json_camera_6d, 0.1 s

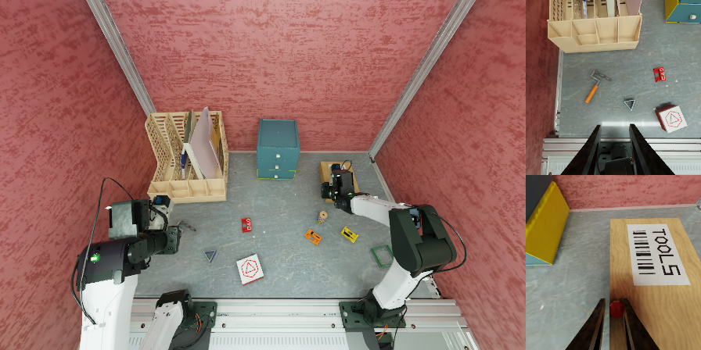R 299 55 899, 2 -15 99, 100 3 -2, 23. L -268 178 579, -1 15 99, 100 0 1, 40. Camera 799, 1 -63 -78
{"right": {"position": [0.299, 0.055, 0.899], "rotation": [0.029, -0.987, -0.156, 0.999, 0.032, -0.017], "gripper": 0.023}, "left": {"position": [-0.268, 0.178, 0.579], "rotation": [0.001, -0.989, 0.146, 1.000, 0.002, 0.007], "gripper": 0.040}}

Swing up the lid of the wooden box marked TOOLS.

{"right": {"position": [0.299, 0.055, 0.899], "rotation": [0.029, -0.987, -0.156, 0.999, 0.032, -0.017], "gripper": 0.015}, "left": {"position": [-0.268, 0.178, 0.579], "rotation": [0.001, -0.989, 0.147, 1.000, 0.001, 0.006], "gripper": 0.040}}
